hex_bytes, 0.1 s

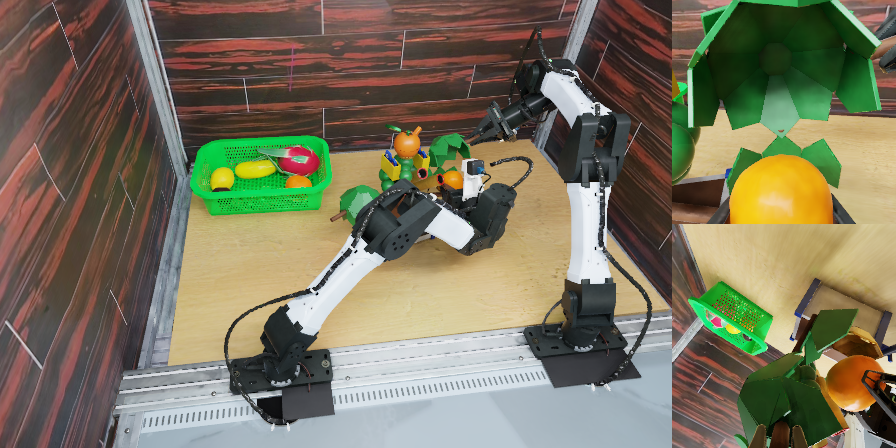R 343 617 967, -78 63 2, 36 47 -81, 14. L 289 692 882, -27 4 96, 96 2 27, 52. Camera 835, 0 68 73, 100 0 0

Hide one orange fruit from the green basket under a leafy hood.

800800800800800800DCD7E87F882D8008008008F5
